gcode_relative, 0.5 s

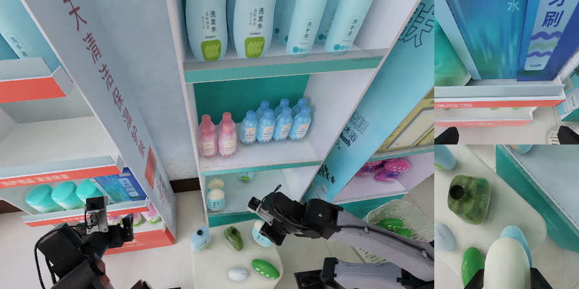R 156 -106 186, 27 32 -91, 74 -67 -1, 42. L 190 367 309, 84 1 -55, 1 -100 -1, 92. Camera -76 63 884, 68 -4 -73, -10 -99 -3

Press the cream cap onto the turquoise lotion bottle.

T1 G91 G1 X-1.8 Y-2.0 Z-21.9 A-0.9 B1.0 C-0.1 S0.0
